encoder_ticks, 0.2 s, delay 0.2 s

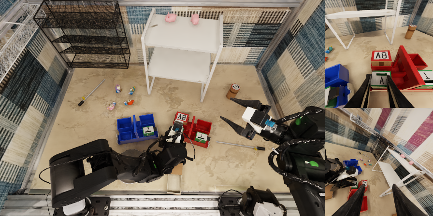R joints -10 43 37 -5 -63 -40, 249 -195 317, 60 80 -10, 72 -48 50, 59. L joints -67 111 46 38 -46 -18, 283 -54 85, 89 -29 -34, -32 -95 -4, 30. Camera -2 0 744, 52 1 -86, 0 -100 -1
1938,2534,2474,1991,1333,1594,59,1284,3315,2570,2477,1526,1847,30

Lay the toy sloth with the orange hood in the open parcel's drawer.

1938,2534,2474,1991,1333,1594,59,1272,3295,2565,2507,1510,1840,29
